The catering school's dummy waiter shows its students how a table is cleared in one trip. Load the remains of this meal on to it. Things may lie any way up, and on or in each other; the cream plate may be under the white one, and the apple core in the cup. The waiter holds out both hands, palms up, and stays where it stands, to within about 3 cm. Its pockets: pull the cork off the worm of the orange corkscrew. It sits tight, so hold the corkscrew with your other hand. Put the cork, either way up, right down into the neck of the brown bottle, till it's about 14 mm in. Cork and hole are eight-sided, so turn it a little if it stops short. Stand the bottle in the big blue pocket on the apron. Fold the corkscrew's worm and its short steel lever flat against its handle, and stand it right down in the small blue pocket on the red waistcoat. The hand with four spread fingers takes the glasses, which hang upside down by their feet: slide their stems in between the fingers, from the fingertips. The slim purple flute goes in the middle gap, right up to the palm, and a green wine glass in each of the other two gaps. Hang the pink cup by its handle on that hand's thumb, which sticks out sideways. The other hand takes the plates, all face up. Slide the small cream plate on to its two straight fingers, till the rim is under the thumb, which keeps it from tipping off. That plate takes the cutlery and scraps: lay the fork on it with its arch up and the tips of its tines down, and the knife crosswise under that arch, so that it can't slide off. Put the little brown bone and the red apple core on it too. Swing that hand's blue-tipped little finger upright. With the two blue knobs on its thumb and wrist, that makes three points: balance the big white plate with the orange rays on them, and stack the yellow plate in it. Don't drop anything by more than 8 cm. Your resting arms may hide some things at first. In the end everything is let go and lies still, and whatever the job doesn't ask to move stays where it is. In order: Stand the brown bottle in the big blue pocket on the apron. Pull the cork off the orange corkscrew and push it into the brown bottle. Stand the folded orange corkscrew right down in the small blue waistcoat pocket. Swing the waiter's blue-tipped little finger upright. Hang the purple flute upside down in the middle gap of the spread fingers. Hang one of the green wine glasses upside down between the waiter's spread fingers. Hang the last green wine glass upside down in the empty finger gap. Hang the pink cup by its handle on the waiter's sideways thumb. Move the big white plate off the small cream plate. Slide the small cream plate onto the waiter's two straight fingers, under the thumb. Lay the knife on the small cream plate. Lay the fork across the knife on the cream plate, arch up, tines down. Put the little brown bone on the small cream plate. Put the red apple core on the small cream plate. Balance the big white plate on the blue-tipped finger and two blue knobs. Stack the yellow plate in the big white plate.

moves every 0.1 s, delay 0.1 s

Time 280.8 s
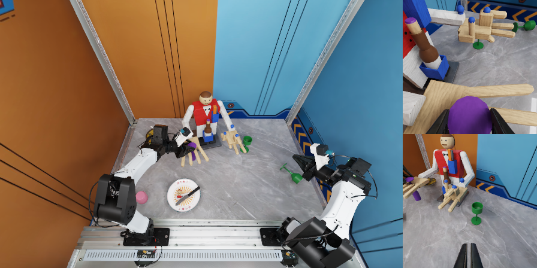C550 R601653346445524580582502556005 L490676376580546538542502409046

L500507499
L500508499
L500511499
L500513499
L500514498
L500516498
